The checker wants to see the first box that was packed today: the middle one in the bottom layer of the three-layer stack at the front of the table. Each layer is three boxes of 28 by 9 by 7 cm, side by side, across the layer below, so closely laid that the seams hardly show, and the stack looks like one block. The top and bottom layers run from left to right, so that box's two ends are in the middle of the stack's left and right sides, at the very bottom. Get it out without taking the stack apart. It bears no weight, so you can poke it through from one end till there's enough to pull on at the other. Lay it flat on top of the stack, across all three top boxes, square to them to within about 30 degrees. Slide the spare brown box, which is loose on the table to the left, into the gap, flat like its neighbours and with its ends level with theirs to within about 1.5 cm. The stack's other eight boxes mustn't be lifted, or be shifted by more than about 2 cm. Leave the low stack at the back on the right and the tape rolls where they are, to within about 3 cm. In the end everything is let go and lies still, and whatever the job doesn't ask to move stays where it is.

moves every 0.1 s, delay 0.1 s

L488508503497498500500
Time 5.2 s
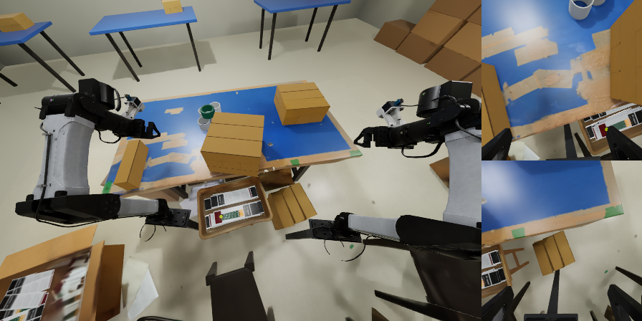C558 R617600335502588547600501495095 L397600350504588547600500491094

L475516507493497500500
L465524510490495500500
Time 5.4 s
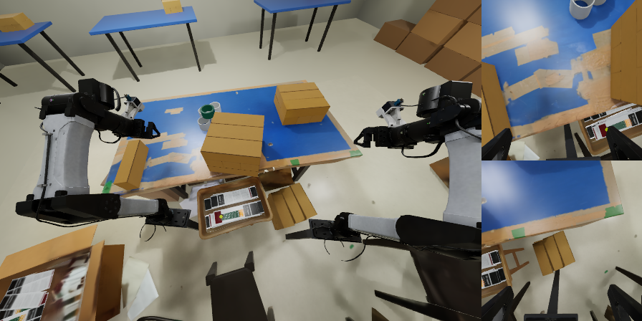C558 R617600335502588547600501495095 L394602351502589545600501494094

L476519507492498499500
L479517506493500499500
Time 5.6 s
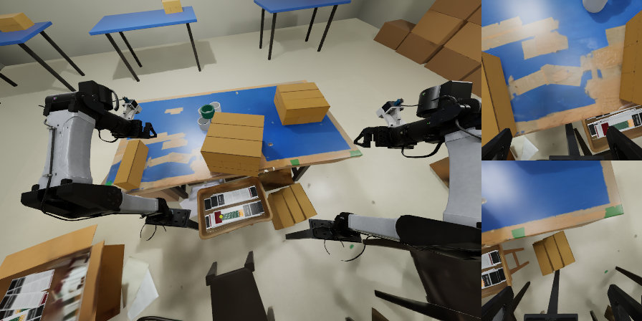C558 R617600335502588547600501495095 L389605352501592540600500498094

L477515505494500499500
L468520506492498499500
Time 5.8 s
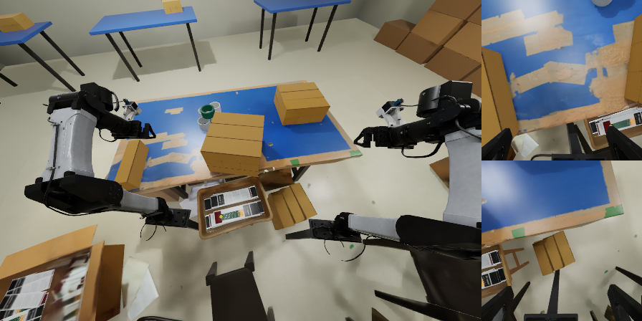C558 R617600335502588547600501495095 L384609353500593536600500500094

L477515506494500499500
L478514506495500499500
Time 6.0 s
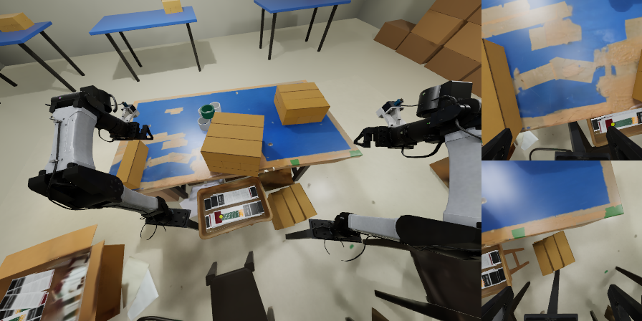C558 R617600335502588547600501495095 L379614354500595530600499503094

L475513506495500499500
L467517507494498499500
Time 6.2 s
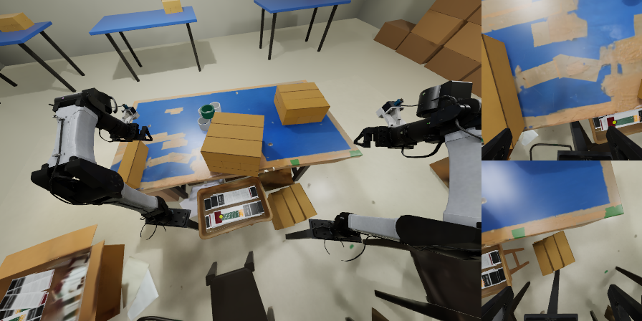C558 R617600335502588547600501495095 L377615354500596529600499503094

L475513506495499499500
L477515504495500499500
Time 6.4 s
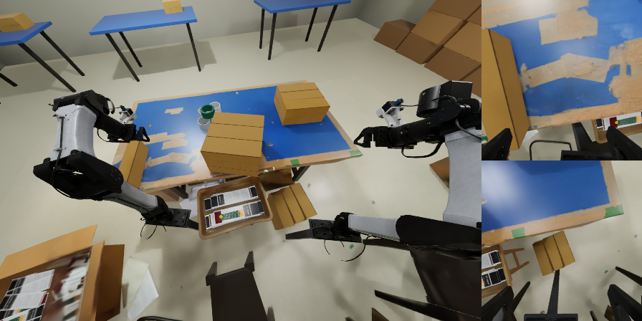C558 R617600335502588547600501495095 L371618355500597525600498506094

L474514504495500500500
L465518504493498500500
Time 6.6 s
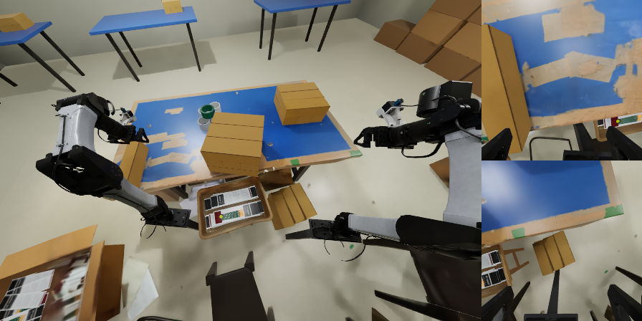C558 R617600335502588547600501495095 L368621356501597522600497507094

L473515503494499500500
L474517502493499500500
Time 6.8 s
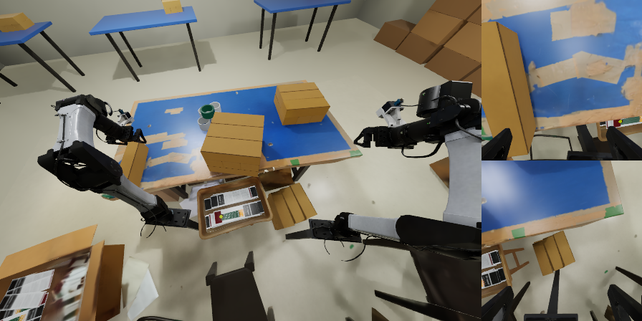C558 R617600335502588547600501495095 L362624357501598519600497509094

L473517501493499501500
L465520501492497500500
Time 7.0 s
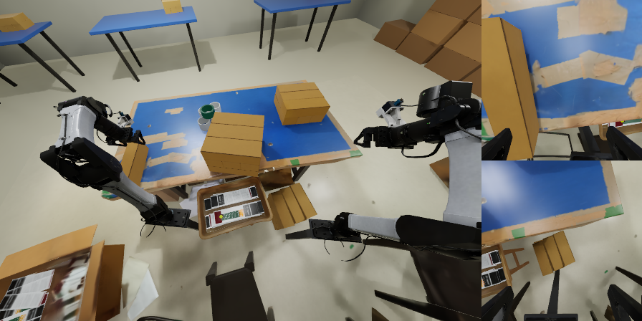C558 R617600335502588547600501495095 L359627358501599517599497510094

L474517498493498500500
L474519498493498500500
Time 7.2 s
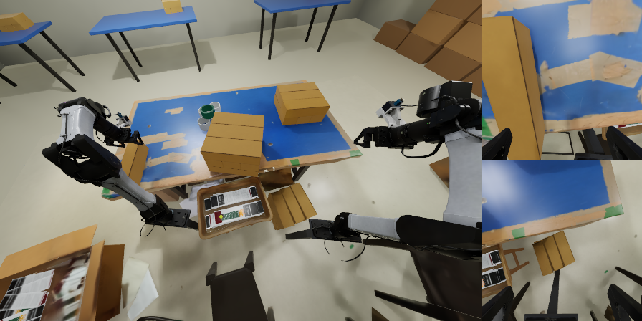C558 R617600335502588547600501495095 L353631359501599513599498512094

L473519498493499500500
L468521499492498500500
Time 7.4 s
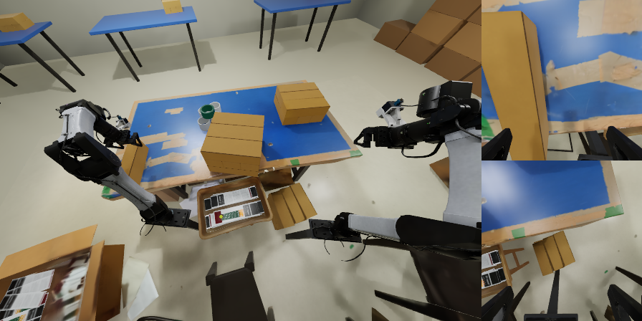C558 R617600335502588547600501495095 L349634359501599511599498514094

L474519497493498499500
L480517495493499499500
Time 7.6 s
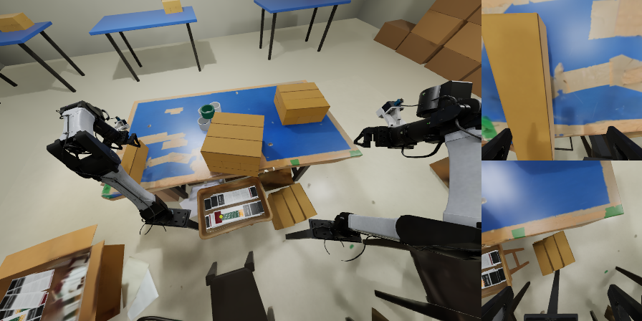C558 R617600335502588547600501495095 L344637360500600508599498516094

L484512495494500500500
L484511496495499500500
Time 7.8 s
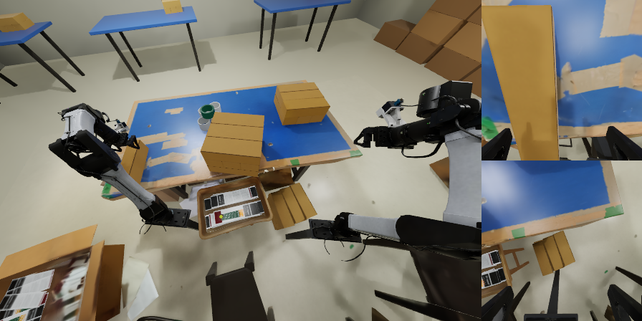C558 R617600335502588547600501495095 L341640360500600506599499517094

L486512494494499499500
L488511494495499499500
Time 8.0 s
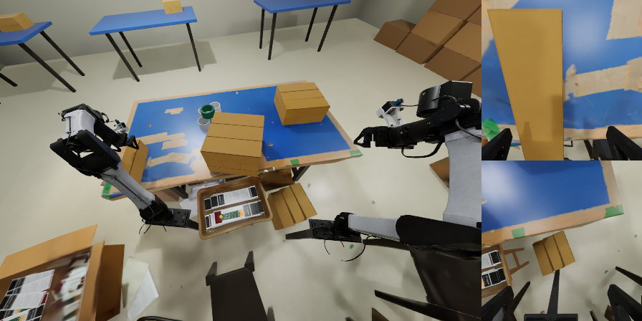C558 R617600335502588547600501495095 L339642360500600505598499518094

L490508495495500499500
L492507494495500499500
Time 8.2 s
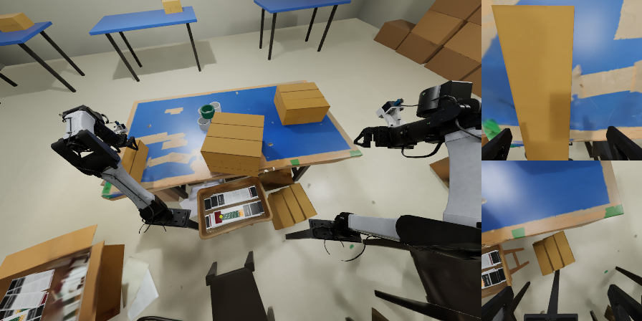C558 R617600335502588547600501495095 L337644360500600503598499518094

L492506495496500499500
L493507493495500498500
